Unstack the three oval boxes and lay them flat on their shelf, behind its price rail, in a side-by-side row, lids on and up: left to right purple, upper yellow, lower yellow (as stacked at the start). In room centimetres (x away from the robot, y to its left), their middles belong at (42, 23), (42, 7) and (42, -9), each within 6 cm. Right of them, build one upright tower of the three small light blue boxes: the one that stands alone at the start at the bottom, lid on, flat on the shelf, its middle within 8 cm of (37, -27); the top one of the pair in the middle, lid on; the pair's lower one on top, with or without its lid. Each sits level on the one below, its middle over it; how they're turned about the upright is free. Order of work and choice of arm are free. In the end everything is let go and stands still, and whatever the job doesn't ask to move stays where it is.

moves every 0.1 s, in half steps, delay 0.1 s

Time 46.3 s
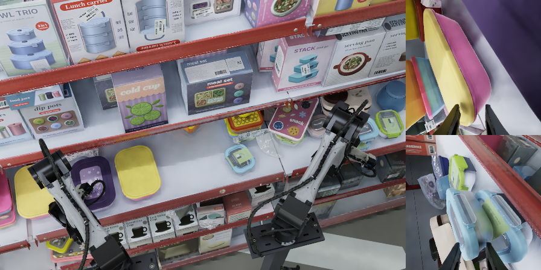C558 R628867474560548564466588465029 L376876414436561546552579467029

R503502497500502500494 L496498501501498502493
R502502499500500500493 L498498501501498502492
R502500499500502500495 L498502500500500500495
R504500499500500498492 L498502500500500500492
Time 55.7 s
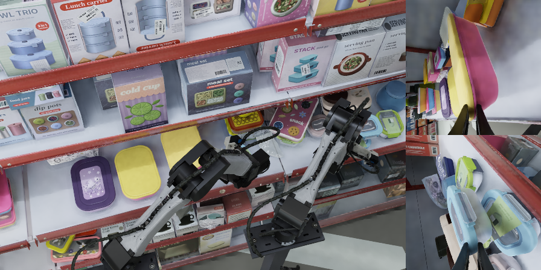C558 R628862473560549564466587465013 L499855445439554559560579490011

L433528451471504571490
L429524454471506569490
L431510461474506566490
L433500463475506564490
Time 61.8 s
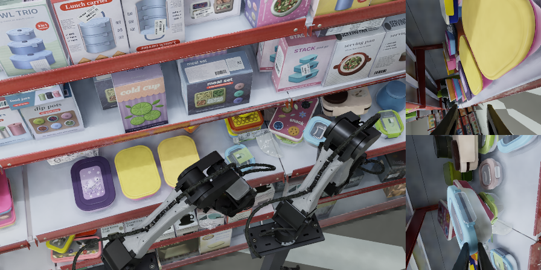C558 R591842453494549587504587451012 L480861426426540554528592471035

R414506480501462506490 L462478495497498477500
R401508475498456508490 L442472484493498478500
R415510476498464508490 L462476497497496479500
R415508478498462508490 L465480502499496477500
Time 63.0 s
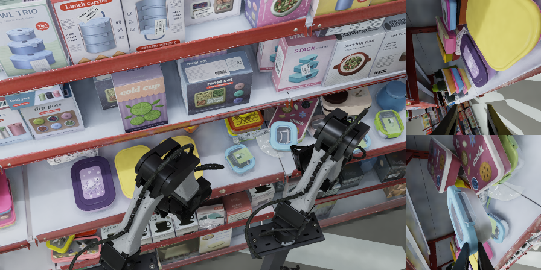C558 R567842450459548577526588459012 L448851415426549547536587466035

R426538482494462515490 L456494504506498483500
R419542485492458515490 L439492496506498485500
R428534481492466515490 L458494504508498485500
R431532478492466515490 L461492509510500484500
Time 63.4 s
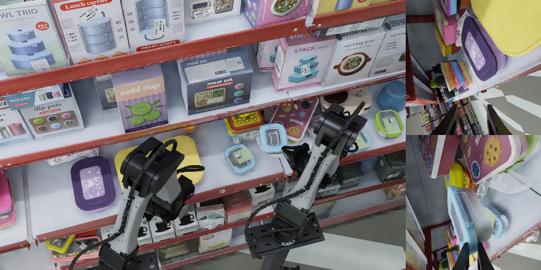C558 R561846452448549570533587464012 L436850411425550543538586466035

R429536477492464517490 L458492513510502484500
R423542480492460517490 L441488507510500484500
R430534475492466517490 L457490515510502484500
R429532469490466518490 L464488522514506485500
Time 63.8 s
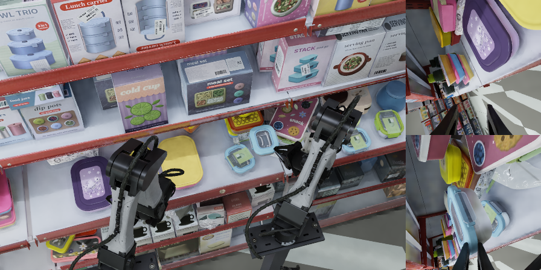C558 R555850454439549562539587469012 L425849407423551539539585466035

R431532469490468518490 L469488528516506485500
R431534471490468518490 L464486522516506485500
R434530468488470518490 L467484525515506487500
R443524464488474518490 L480484532517508488500
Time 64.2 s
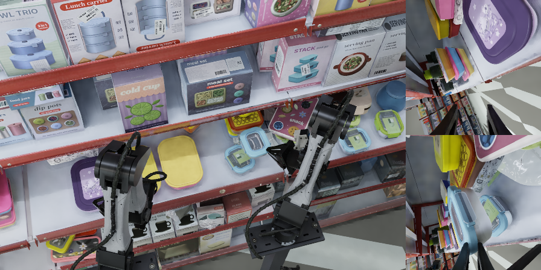C558 R549854455432550554543587474012 L416849404423553536541584466035

R447524465490480518490 L487484536517510488500
R449526465492484519490 L490484535517510490500
R447528463492486519490 L491486529517508490500
R452522468494488517490 L492488527514508491500
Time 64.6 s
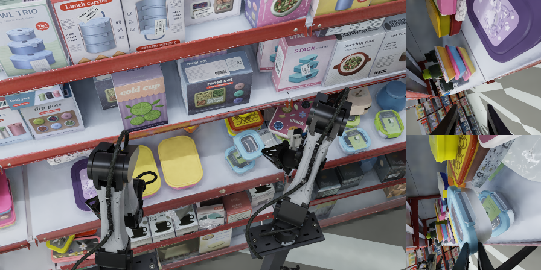C558 R546857455429550549545586477012 L411848404423553536543584467035

R457516473494488515490 L494490525514508491500
R457516473494490515490 L493490521514508491500
R457518473494490515490 L493492519512508491500
R461518472492492517490 L497492520512508491500
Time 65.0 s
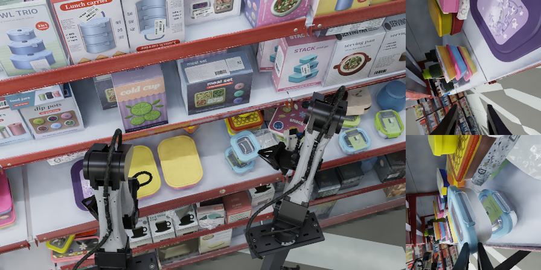C558 R543859455428549548546587481012 L409848404424553537543584468035

R466514469490492516490 L502492525514508493500
R470512468490494516490 L507492524514508493500
R471510466488494516490 L509492523512508493500
R471510466488494516490 L507492522512506493500
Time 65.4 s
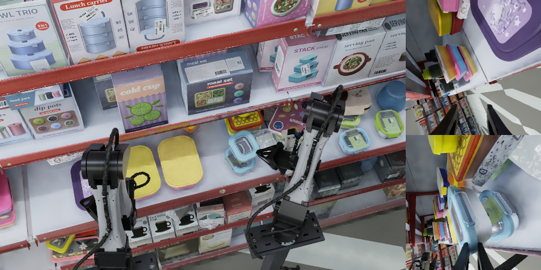C558 R542859456428549549546587482012 L408848404424553537543584467035

R469512464486492517490 L507492522514506491500
R473510467488494516490 L506490520514504493500
R481506475491496512490 L504490517512504495500
R489500485494498507490 L503490515509502498500
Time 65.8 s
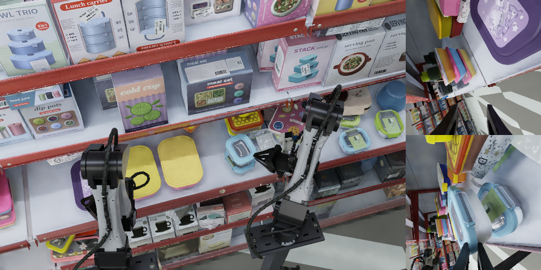C558 R539861453424547545542588480012 L408848405426555540545584469035

R495498495 L502492511506500499500
L501494504
hold
hold
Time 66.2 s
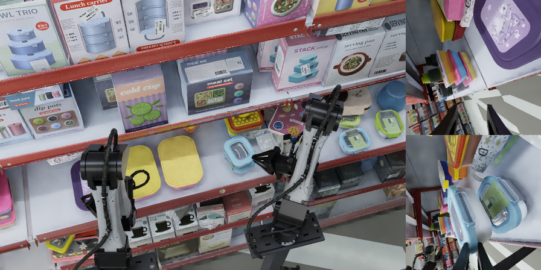C558 R538861452423546544540589479012 L409847406427554542545584471035

hold
hold
R506508510
R509514514
R512520519
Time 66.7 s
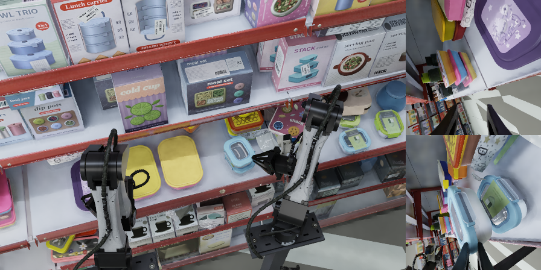C558 R538861452423546544540589478012 L409847406427554542546584471035

R512520517
R510516511
R509516506
R507518506500500500490
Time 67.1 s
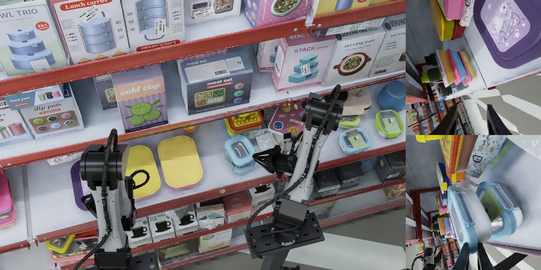C558 R539863454422546544540589478012 L409847406427554542546584471035

R507522506
R507522506
R505514503
R505508503
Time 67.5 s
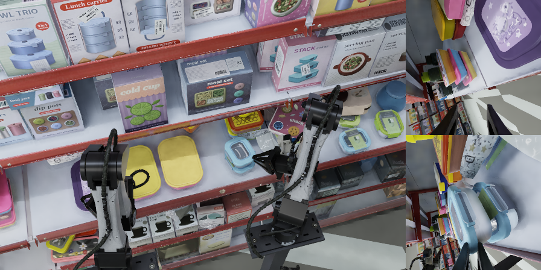C558 R539866454422546543539589476012 L408847406427554541546584471035

R507502506
R507502506
R507502506
R507502506
R505502505
R505502503
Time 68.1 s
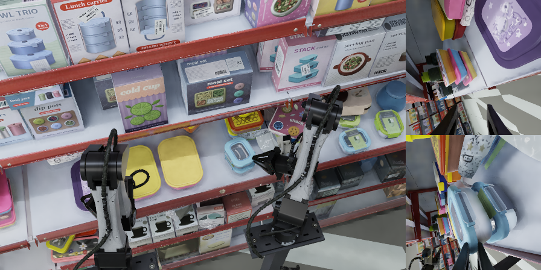C558 R539867454422546543540589477012 L408847406426554541545584471035

R503500503
hold
hold
hold
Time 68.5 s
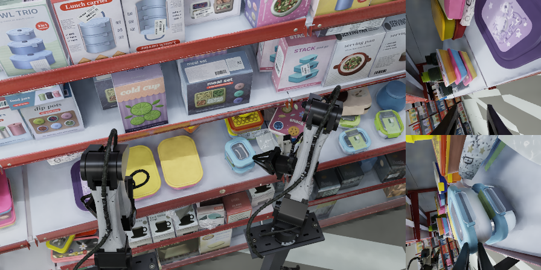C558 R540867455422546543540589478012 L408847406426554541545584471035

hold
hold
R500502500498502500514
R500504500498502500510
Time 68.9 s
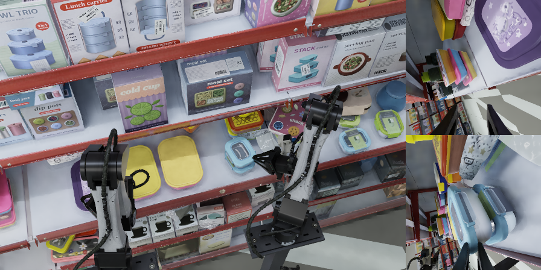C558 R540867455422546543540589478013 L408847406426554541545584471035

R500506498498502500523
R501508496496502499514
R520494484494502499509
R539480474494504499500
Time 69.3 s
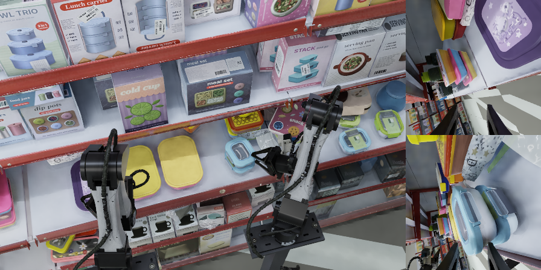C558 R540866455422544544539590480036 L408847406426554541545584471035

R555476466491516496490
R559472467492526492489
R553482465490534491493
R551494469486540489500
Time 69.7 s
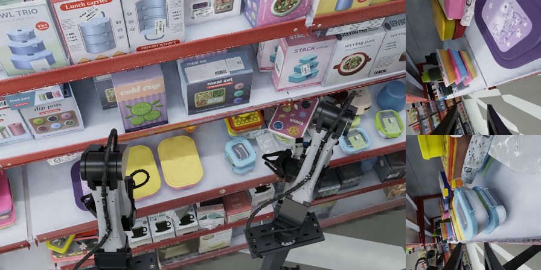C558 R548863451426545551536590474026 L408847406426554541545584471035

R558502479485546484500
R570502492488550481500
R583500503491554479500
R593500508491556479500
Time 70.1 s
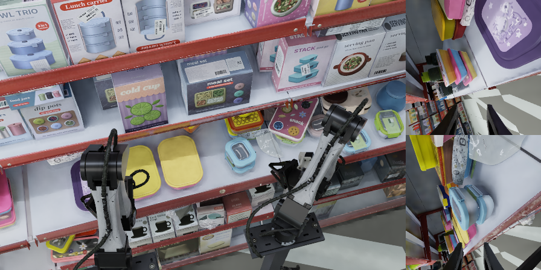C558 R554862443439550561529587459026 L408847406426554541545584471035

R603500516492556482500
R609500518492558484500
R615500525493556486500
R615500525495554488500
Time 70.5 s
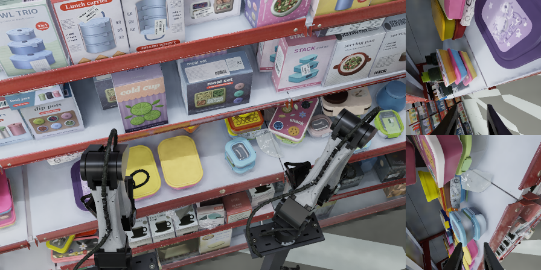C558 R567862444459554573521584450026 L408847406426554541545584471035

R593502522494544490500
R593504522494544492500
R598504521494546492500
R589506517493542494500
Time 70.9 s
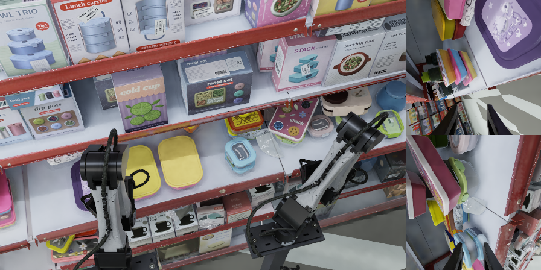C558 R580862447475555580512584446026 L408847406426554541545584471035

R593508516493548494500
R597512517493552496500
R580512511493544496500
R579512513493548496500
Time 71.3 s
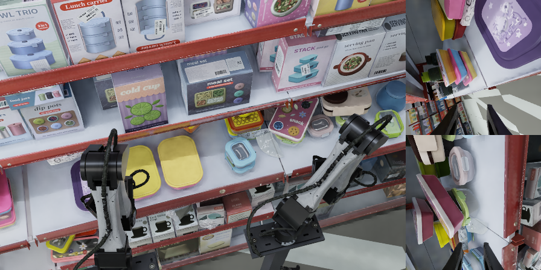C558 R591862450490555583502583445026 L408847406426554541545584471035

R579512515493554496500
R576516518493560494500
R573516521493564494500
R565516522496566493500
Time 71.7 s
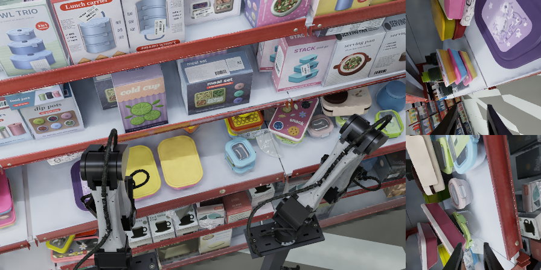C558 R600864452507558581490582443026 L408847406426554541545584471035

R567512522498570491500
R568512518498572491500
R570508517498574491500
R571506513498574491500
